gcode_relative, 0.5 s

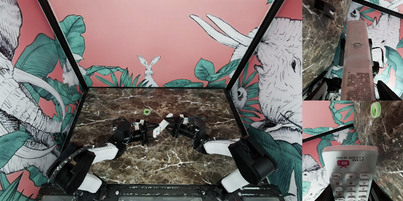R 323 -36 164, 51 84 -18, -33 0 -94, 48. L 261 21 177, 30 -94 -14, 35 -3 94, 76. Camera -121 44 903, 63 1 -77, 1 -100 0

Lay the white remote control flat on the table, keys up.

T1 G91 G1 X-0.5 Y2.9 Z1.7 A0.3 B-0.6 C0.1 S6.1
T2 G91 G1 X-16.2 Y52.5 Z4.6 A3.0 B-2.1 C-0.3 S76.2
